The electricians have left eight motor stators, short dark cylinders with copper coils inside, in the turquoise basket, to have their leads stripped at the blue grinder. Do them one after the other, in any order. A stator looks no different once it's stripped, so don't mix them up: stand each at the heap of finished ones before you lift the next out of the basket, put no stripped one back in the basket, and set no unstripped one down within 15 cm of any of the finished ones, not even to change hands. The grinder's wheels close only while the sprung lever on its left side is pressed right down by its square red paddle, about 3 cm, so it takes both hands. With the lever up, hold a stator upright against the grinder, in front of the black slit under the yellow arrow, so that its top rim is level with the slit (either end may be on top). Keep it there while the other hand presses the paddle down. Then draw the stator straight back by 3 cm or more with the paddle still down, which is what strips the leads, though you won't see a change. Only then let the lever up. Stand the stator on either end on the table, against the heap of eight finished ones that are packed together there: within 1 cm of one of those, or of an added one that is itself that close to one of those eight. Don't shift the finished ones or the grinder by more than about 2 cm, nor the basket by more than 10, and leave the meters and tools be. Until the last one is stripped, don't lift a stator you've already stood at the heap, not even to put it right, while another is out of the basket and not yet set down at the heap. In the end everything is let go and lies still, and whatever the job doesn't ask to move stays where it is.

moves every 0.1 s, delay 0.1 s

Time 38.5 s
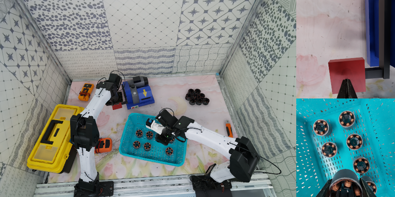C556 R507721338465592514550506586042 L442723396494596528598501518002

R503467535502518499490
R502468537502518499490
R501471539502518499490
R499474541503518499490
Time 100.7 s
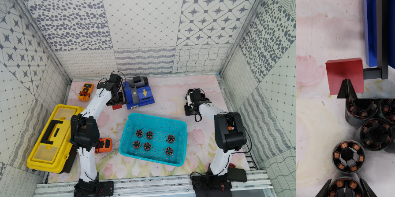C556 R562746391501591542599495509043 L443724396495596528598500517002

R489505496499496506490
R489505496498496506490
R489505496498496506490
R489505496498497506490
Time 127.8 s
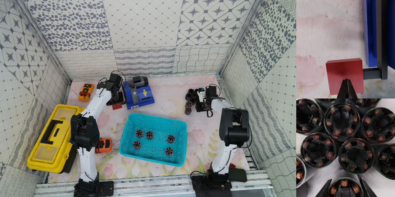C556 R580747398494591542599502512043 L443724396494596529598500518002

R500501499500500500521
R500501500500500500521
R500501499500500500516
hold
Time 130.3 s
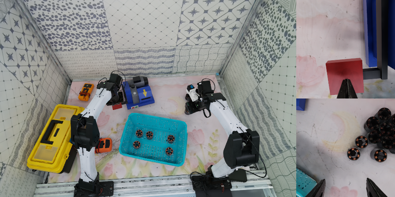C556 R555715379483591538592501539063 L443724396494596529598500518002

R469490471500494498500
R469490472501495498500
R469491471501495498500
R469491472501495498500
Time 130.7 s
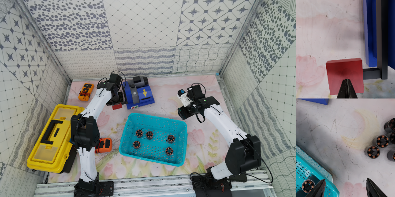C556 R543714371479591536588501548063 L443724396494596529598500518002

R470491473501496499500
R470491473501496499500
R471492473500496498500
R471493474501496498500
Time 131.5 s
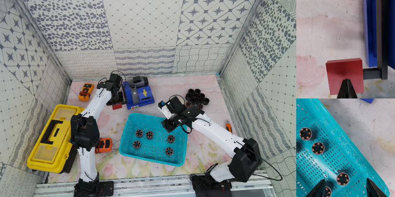C556 R519712353475592530577500564063 L443724396494596529598500518002

R467515493502496499500
R468521499503496500500
R468524502503496500500
R472525505503496500500
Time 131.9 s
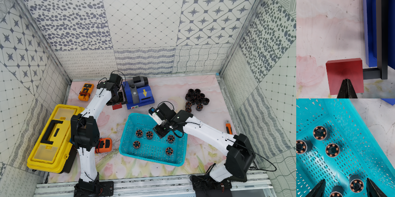C556 R508718348474593527572500570063 L443724396494596529598500518002

R475523506503496500500
R480519507504497501500
R487511506504498501500
R489509505504499501500
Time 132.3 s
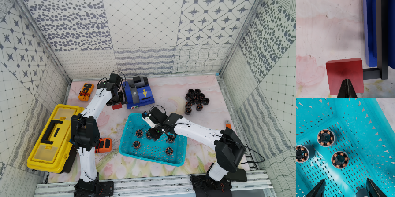C556 R500726348473593525568500573063 L443724396494596529598500518002

R491508505503500501500
R491509504
R493510503
R494508502
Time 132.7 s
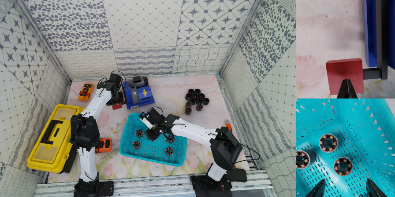C556 R497729349472592526567500574063 L443724396494596529598500518002

R494507502
R495507503
R495508503
R497506503502502499500
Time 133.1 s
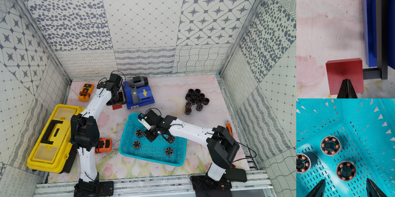C556 R495731349471592526567500574063 L443724396494596529598500518002

R499503503503502499500
R500501503503501500500
R501500503
R501500502
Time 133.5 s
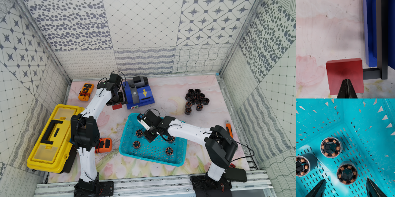C556 R494732349471592526567500574063 L443724396494596529598500518002

R501500502
R501499502
hold
hold
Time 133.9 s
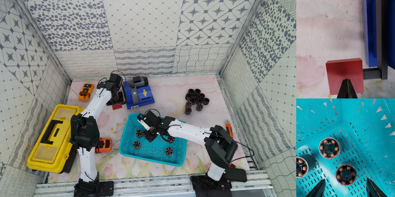C556 R494733349472592528567498574063 L443724396494596529598500518002

R500498500
R500498500
R500498500
R500498500
R500498500
R500498500
R500498500
R500498500
R500498500
R500498500
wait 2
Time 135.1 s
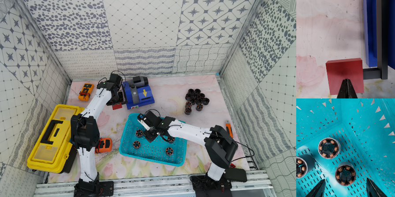C556 R494733350472592528568498574063 L443724396494596529598500518002

hold
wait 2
R500510500500500501491
R500519500500500502491
R500524501500500503494
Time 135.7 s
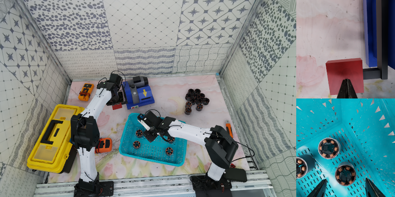C556 R495734349472592528568498574058 L443724396494596529598500518002

R497516503501500503500
R495513505501500503500
R494514505
R497517504
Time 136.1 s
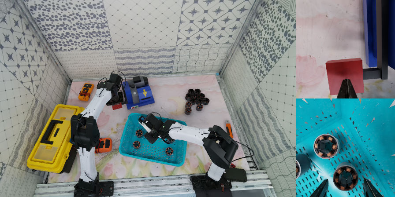C556 R495738349470591530568498574055 L443724396494596529598500518002

R498520503
R499521502
R499521502
R500520501
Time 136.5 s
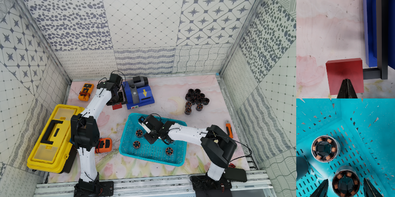C556 R495740349469590531568498574055 L443724396494596529598500518002

R499518501
R499515501
R500513501
R500512501
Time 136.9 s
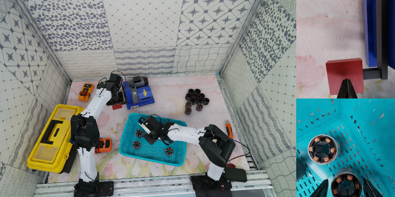C556 R494742350469590531568498574055 L443724396494596529598500518002

R501512500
R501512499
R501510499
R501506499
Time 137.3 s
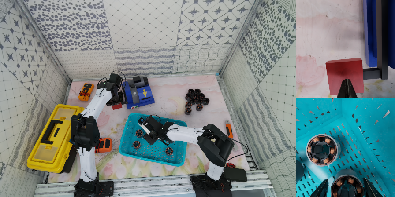C556 R494744349469590530567499574055 L443724396494596529598500518002

R500502500
hold
hold
R500501500500500500478
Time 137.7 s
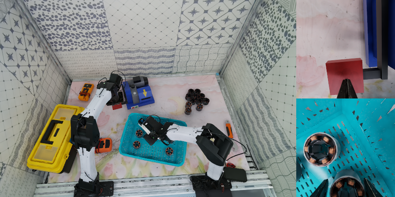C556 R494745349469591529567499574055 L443724396494596529598500518002

R500501500500500500478
R500501500500500500488
R501500500500500499491
R500500500500500499491
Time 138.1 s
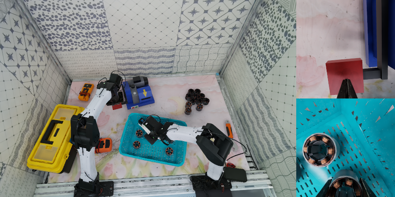C556 R494745350469591529568500574043 L443724396494596529598500518002

R501501500500500499491
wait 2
R501492500
R501483500
R500469500
R500456501
R498443505502503502490
R498434507503506503490
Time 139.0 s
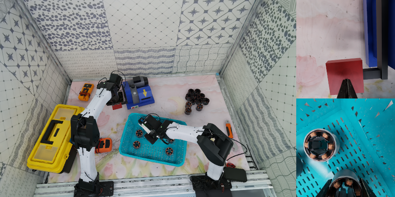C556 R495742349473593526568499574043 L443724396494596529598500518002

R499431509503509504490
R503434510503512502490
R507438512502514501490
R509440514502514500490
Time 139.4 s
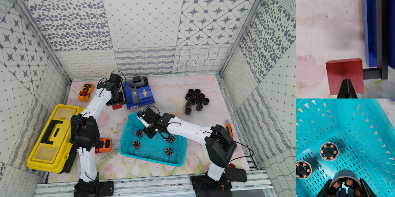C556 R493727351473592528572500569043 L443724396494596529598500518002

R510444520502514500490
R511450525502514500490
R513463531500515498490
R514473534499514497490
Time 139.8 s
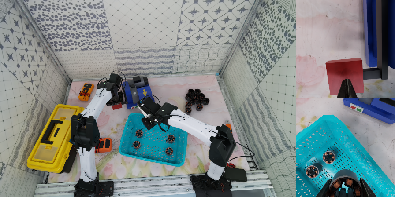C556 R493711358475592532580500561043 L443724396494596529598500518002

R513481537499514497490
R512485539500513498490
R510490540501513498490
R508493540502513499490
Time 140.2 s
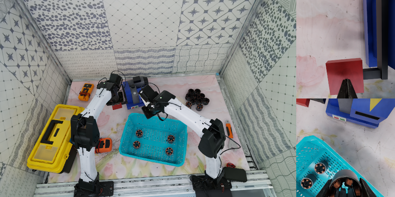C556 R495708371482593532587499550043 L443724396494596529598500518002

R506500538503513500490
R505505537503513500490
R501513532503513500490
R497517528504513500490
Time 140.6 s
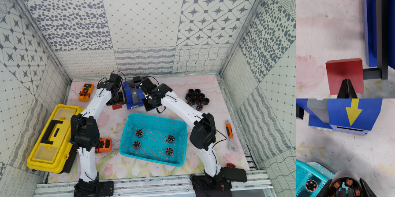C556 R497714384488594533592498538043 L443724396494596529598500518002

R495519521504511500490
R493515518505510502490
R492508516507508503490
R494499513507506503490
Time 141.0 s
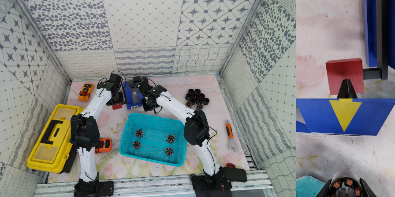C556 R496724388494595531595497530043 L443724396494596529598500518002

R495499512506504502490
R496501512505503501490
R496503511504503500490
R497502511504502500490
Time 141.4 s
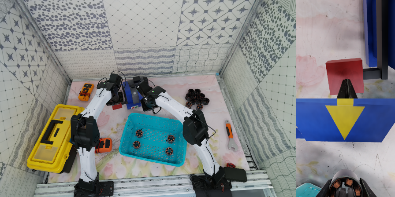C556 R495728390493594532596497528043 L443724396494596529598500518002

R497499511505502501490
R497494512505502501490
R497493513506502501490
R498496512505502501490
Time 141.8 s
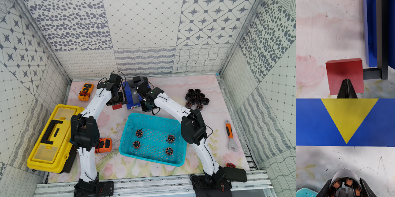C556 R494732390494595532596497528043 L443724396494596529598500518002

R498493511505502501490
R498489511505502501490
R498487510505502501490
R498486509506502502490
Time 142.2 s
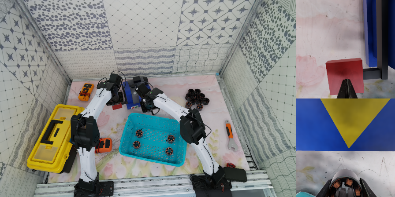C556 R494734391495595531596496528043 L443724396494596529598500518002

R499485508505502501490
R500485508505502501490
R500486507505502501490
R500488505504501501490
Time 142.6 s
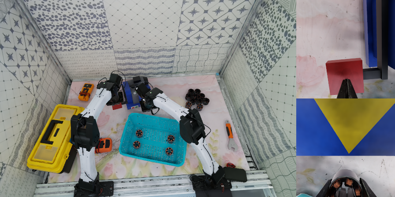C556 R494733392495594533596496527043 L443724396494596529598500518002

R500490503503501501490
R500490503
R499491502
R498491501
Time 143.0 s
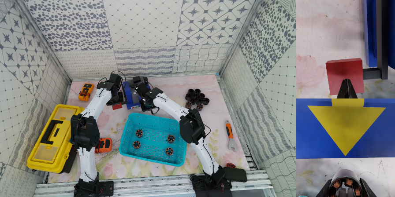C556 R494733393496594534596495526043 L443724396494596529598500518002

R498491501
R499491501
R499492501
R499494501
R500498500
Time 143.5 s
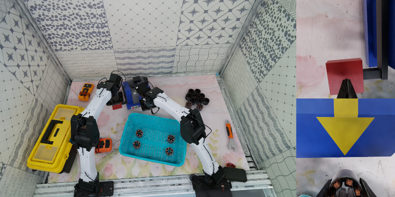C556 R494731393495593536597496526043 L443724396494596529598500518002

hold
R501503499
R500503499
R500503499
R500503499
R501503499
R501503499
R500503499
R499503505503500501490
R498504512507500502490
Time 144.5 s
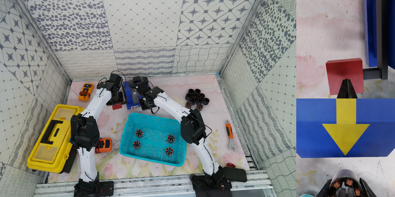C556 R494730394494593536597496525043 L443724396494596529598500518002

R497504516508500503490 L500500500
R496501519509500504490
R495497520509499505490
R496497520509499504490 L500501499
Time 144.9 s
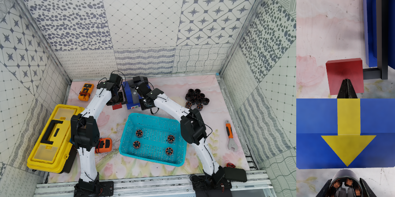C556 R492732397491591541597498525043 L443724396494596529598500518002

R497497513507499503490
R496496508505499502490
R498497504503499501490
R498497502 L501498501
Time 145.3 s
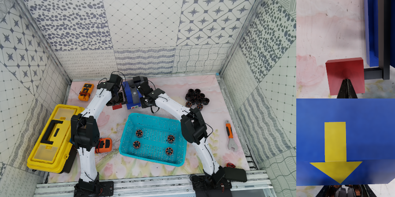C556 R493732400489589545597500524043 L443724396494596528598501518002

R498497501502499500490 L501503501
R499497500 L500508501
R499497500 L500519500
R499497500 L500526501
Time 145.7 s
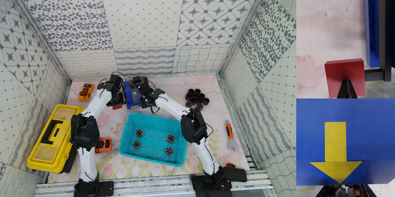C556 R493732400489588545597500524043 L443726396494596528598501518002

R499497500 L500530502
R498497500 L500531502
R499497500 L501524501
R498497500 L501524500
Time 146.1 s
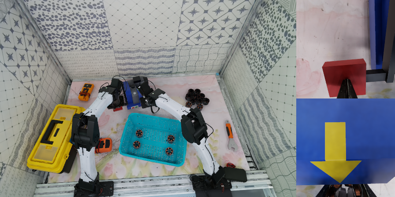C556 R493732400489588546597500524043 L443733396494595529598501518002

R498498500 L501525500
R498499500 L501527499
L501527499
R498499500 L501530499497501500500
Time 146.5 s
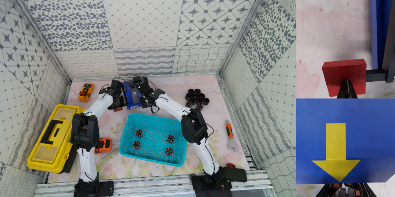C556 R493732400489588546597499525043 L443735396494595531598500518002

L501533499496501500500
L501536499496501500500
L501539499496501500500
L501542499496501500500
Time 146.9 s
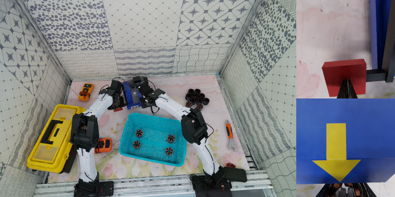C556 R493732400489588546597499525043 L443735396494595532598500518002

L501543499496501500500
L501543499495501500500
L501543499495501501500
L501543499494501501500
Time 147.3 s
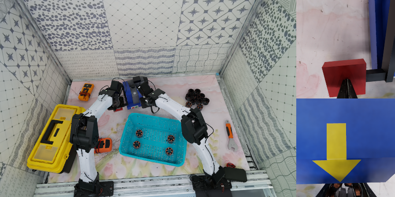C556 R493732400489588546597499525043 L443735396495594533598499518002

L501543499494501501500
L501543499494501501500
L501543499494501501500
L501543499494501501500
L501543499494501501500
R502501492496500498490 L501543499494501501500
R506503484492500495490 L501543499494501501500
R508503476490500494490 L501543499494501501500
R511503471487500492490 L501543499494501501500
R514505469486501491490 L501543499494501501500
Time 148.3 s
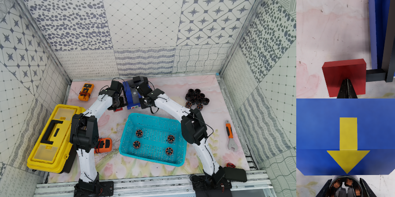C556 R492730398490589544596498526043 L443735396495594533598499518002

R515503469486502491490 L501543499494501501500
R514502473488502492490 L501543499494501501500
R514502475489502493490 L501543499494501501500
R519490483492503495490 L501543499494501501500
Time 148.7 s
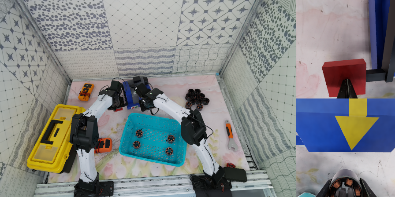C556 R493729391495593537596494527043 L443735396495594533598499518002

R525477490494504497490 L501543499494501501500
R536475492497504498490 L501543499494501501500
R547480491498504499490 L501543499494501501500
R557493488497505498490 L501528499494501501500
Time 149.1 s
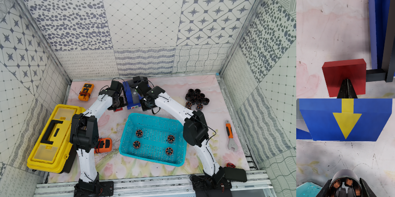C556 R496722389495593537596495527043 L443735396495594533598499518002

R557504490496504498490 L501513499494501501500
R551511491497503498490 L501499499494501501500
R548513491497501499490 L501485499495501500500
R547511491498501500490 L501473499497500500500
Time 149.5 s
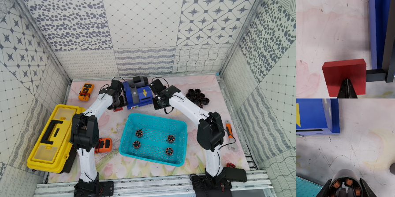C556 R514719387497592538598494521043 L443733396494595531598500518002

R545509492499501501490 L501468499497500500500
R545510492 L500480495496500500500
R546512492499501501490 L499492493495501501500
R546516491 L499503491494501501500
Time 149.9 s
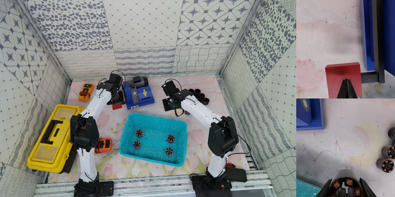C556 R528718385496591541598495519043 L443723398495594533598499518002

R545517490498500501490 L500503494496500501500
R543518490498500501490 L500502497
R543518490499500502490 L501502499
R542517490
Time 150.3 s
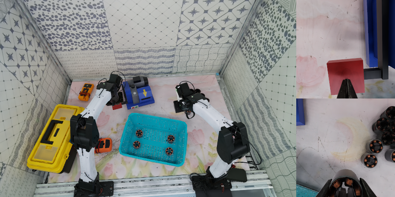C556 R543720384496590543599496516043 L443724396494595529598501518002

R543517489499500502490
R542516489
R541516488498499502490
R540515488498499503490
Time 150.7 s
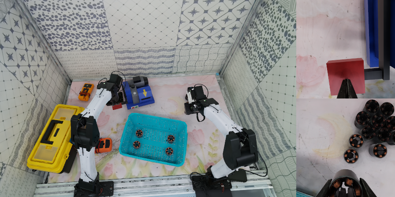C556 R558722382497589546599497513043 L443724396494596528598501518002

R540516487498499503490
R537521489498499503490
R534525492498498503490
R519534498497497503490
